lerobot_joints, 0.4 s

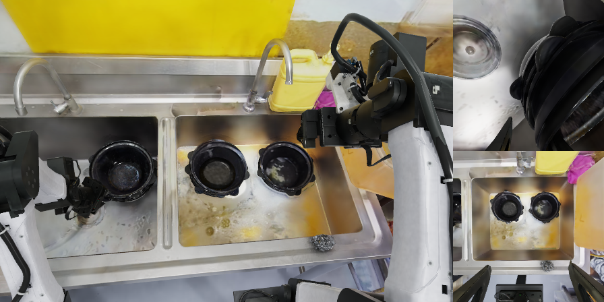R joints -13 79 98 -85 -6 -11, 278 -275 563, 44 1 -90, -1 -100 -1, 92. L joints 11 134 49 13 23 -49, 367 232 120, 37 -32 -87, 73 -48 49, 35. Camera -17 -1 1000, 51 -16 -84, -11 -99 12
{"right_j1.pos": -13.0, "right_j2.pos": 78.6, "right_j3.pos": 98.3, "right_j4.pos": -84.5, "right_j5.pos": -5.6, "right_j6.pos": -10.8, "right_grip.pos": 100, "left_j1.pos": 10.6, "left_j2.pos": 133.6, "left_j3.pos": 49.1, "left_j4.pos": 13.4, "left_j5.pos": 22.9, "left_j6.pos": -49.5, "left_grip.pos": 38}

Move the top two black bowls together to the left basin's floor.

{"right_j1.pos": -13.0, "right_j2.pos": 78.6, "right_j3.pos": 98.3, "right_j4.pos": -84.5, "right_j5.pos": -5.6, "right_j6.pos": -10.8, "right_grip.pos": 100, "left_j1.pos": 9.4, "left_j2.pos": 131.2, "left_j3.pos": 50.4, "left_j4.pos": 12.3, "left_j5.pos": 21.1, "left_j6.pos": -50.7, "left_grip.pos": 38}
